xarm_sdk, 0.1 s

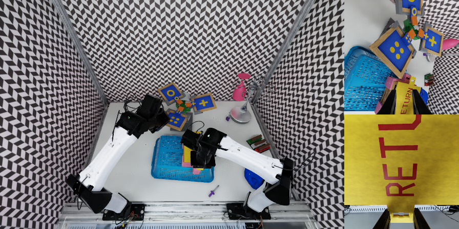R 160 -64 189, 0 1 -100, -5 -100 -1, 31. L 330 95 321, 58 -37 -73, 29 -74 61, 24. Camera -107 58 905, 63 1 -78, -1 -100 -1
right.set_servo_cartesian([160.4, -64.4, 188.5, -179.3, -0.2, -2.9])
right.set_gripper_position(282)
left.set_servo_cartesian([330.2, 94.6, 321.3, 140.1, -18.8, 36.4])
left.set_gripper_position(216)

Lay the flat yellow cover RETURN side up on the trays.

right.set_servo_cartesian([162.3, -57.1, 177.5, -180.1, -0.5, -3.6])
right.set_gripper_position(0)
left.set_gripper_position(214)
